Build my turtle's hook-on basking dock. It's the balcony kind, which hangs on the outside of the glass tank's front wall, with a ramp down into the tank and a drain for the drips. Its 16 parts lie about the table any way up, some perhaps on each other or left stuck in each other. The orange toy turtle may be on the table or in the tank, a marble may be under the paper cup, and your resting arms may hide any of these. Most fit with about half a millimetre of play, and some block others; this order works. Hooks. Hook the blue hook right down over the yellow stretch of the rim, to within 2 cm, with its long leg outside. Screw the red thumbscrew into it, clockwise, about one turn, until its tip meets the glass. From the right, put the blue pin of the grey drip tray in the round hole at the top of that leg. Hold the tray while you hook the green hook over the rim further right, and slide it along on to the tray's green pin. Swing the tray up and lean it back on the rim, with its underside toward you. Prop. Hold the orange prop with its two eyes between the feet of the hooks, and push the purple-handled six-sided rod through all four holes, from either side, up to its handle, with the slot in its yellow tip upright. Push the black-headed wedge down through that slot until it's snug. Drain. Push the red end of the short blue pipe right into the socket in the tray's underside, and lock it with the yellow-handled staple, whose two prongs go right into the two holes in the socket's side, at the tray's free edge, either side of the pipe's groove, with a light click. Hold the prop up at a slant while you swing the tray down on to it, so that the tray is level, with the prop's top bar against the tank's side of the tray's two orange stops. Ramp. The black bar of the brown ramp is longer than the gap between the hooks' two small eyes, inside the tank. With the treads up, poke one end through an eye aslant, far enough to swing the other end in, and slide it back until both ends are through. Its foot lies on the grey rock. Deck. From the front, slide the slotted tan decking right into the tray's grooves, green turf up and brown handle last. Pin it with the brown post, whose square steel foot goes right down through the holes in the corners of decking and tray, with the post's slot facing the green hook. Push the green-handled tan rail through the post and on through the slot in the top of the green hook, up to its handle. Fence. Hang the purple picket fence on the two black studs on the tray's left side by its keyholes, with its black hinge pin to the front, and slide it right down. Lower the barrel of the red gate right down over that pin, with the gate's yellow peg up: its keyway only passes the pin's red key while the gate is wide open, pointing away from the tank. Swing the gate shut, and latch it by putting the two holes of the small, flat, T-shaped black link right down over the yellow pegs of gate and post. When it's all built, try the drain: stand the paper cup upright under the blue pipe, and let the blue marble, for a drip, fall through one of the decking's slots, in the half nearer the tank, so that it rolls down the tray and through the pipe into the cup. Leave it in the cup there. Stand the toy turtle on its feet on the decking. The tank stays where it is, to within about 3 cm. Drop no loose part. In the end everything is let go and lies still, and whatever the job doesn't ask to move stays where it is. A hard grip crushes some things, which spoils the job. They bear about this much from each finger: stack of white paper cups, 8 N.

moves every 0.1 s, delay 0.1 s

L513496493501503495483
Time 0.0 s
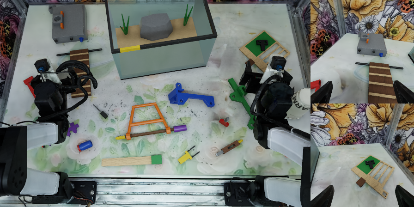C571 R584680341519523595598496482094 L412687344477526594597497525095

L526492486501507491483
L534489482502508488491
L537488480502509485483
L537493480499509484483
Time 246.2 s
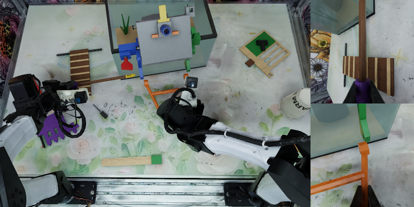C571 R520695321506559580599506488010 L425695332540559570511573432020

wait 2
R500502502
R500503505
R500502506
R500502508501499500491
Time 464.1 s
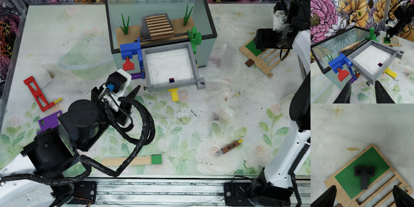C571 R600699376501586550600500500087 L481644308553525581582506444038

L494488501499489469500
L497489508498488470500
L498492512497488470500
L499495516496487470500
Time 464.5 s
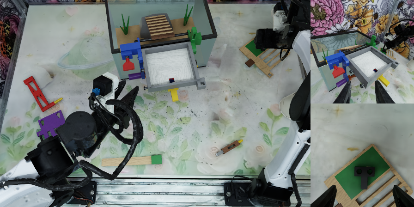C571 R600699376501586550600500500087 L480645308551516584586482451038

L500498518495487471500
L500499518495487471500
L499498517495487470500
L497499516496487470500
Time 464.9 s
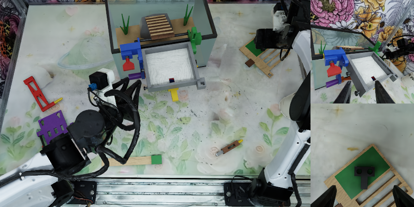C571 R600699376500586550600500500087 L482648313545513588583459463038

L496500515496487470500
L495502514496487470500
L495502513497488470500
L494503512497488469500
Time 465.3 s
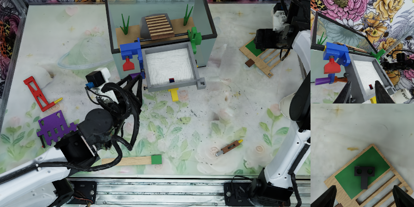C571 R600699376500586550600500500087 L482652317538510592574437476038

L493504511498488469500
L492504510498488469500
L492504509498489469500
L491504508499489469500
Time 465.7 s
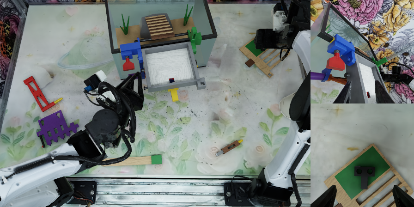C571 R600699376500586550600500500087 L482656321531506595557419487038

L490505507499489470500
L488507507499489470500
L488507506499489470500
L487506504500490471500
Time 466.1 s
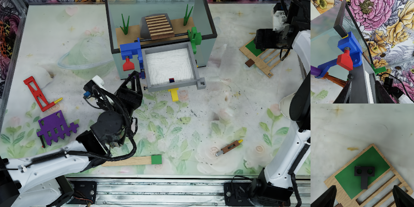C571 R600699376500586550600500500087 L480660323524504597535406495038

L487505503501491473500
L488504502501492477500
L491500502501493483500
L491500501501494485500
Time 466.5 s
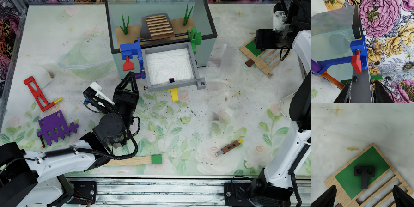C571 R600699376500586550600500500087 L478663324518501598514401498038

L491502501501494486500
L491506501501494486500
L491508501500494487500
L493505500501495490500
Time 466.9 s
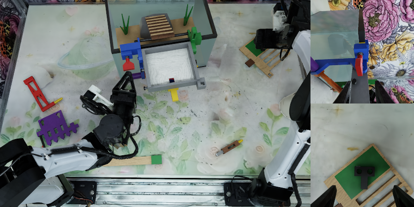C571 R600699376500586550600500500087 L477665324514499599502400499038

L494501500501496493500
L495500499501497496500
L496500499500498498500
L496501499
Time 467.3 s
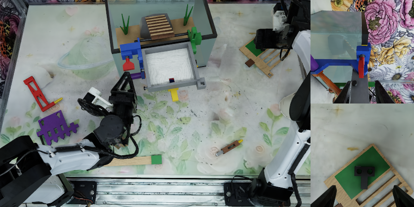C571 R600699376500587550600500500087 L476664324512498599496400499038

L497501499
L497501499
hold
hold
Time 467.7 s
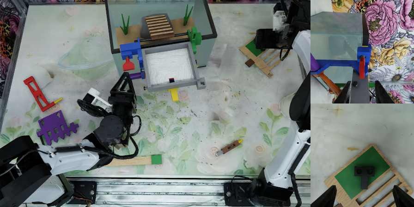C571 R600699376500587550600500500087 L475665324511499599496400499038

hold
hold
hold
L501499508502500500500
L501500514
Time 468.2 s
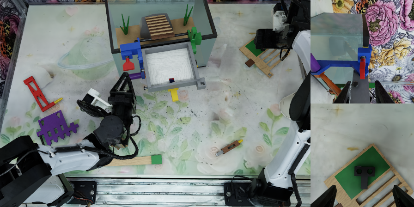C571 R600699376500587550600500500087 L475665324511498599496400499038

L503500516
L504497517503501501500
L507493516504502500500
L507495515503502500500
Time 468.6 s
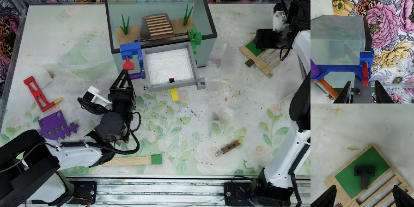C571 R600699376500587550600500500087 L475666328509497600496400498038

L506495513503502501500
L506494513502502501500
L506495513
L506496514
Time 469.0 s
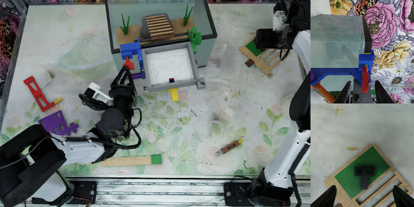C571 R600699376500587550600500500087 L475665331509496600495400496038

L506498511
L505500508
L505500506
L505500506
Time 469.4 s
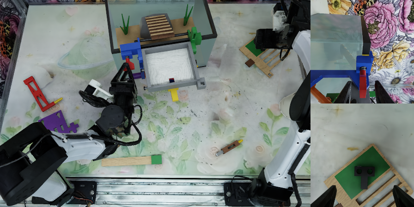C571 R600699376500587550600500500087 L475665332509495599495400496038

L505500505
L505500505
L504500504
L502501503
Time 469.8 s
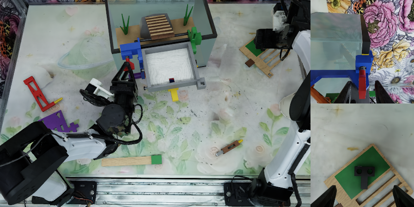C571 R600699376500587550600500500087 L476665333510495599496400495038

L501501502
hold
hold
hold
